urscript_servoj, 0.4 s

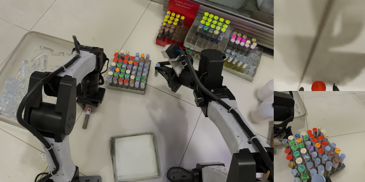R joints 1 77 40 3 -44 -23, 353 -93 171, 59 70 -39, 76 -65 -2, 14. L joints -14 118 78 -73 -4 -3, 273 165 18, -34 17 -92, -22 -97 -10, 30. Camera -19 0 845, 39 -2 -92, -4 -100 0
servoj([0.0169, 1.3354, 0.7033, 0.0501, -0.7620, -0.4033]) # right
rq_move(217) # right
servoj([-0.2398, 2.0561, 1.3688, -1.2812, -0.0780, -0.0506]) # left
rq_move(171) # left

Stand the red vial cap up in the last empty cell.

servoj([0.0169, 1.3342, 0.7033, 0.0501, -0.7620, -0.4038]) # right
rq_move(232) # right
servoj([-0.2378, 2.0561, 1.3688, -1.2812, -0.0781, -0.0506]) # left
rq_move(233) # left
